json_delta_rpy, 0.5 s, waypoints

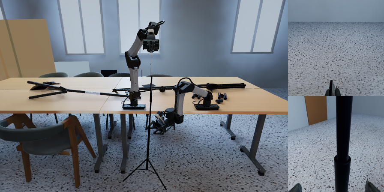R -335 161 -15, -58 81 -7, 81 58 1, 70. L -320 166 508, -93 1 -36, 1 100 1, 3. Camera -1335 174 594, 94 3 -34, 3 -100 -1

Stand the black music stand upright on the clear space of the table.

{"right": {"position": {"x": -10.4, "y": 22.0, "z": -16.9}, "rotation": {"roll": -0.7, "pitch": -0.4, "yaw": 0.1}, "grip": 0.75}, "left": {"position": {"x": -0.1, "y": -0.1, "z": -0.3}, "grip": 0.00}}
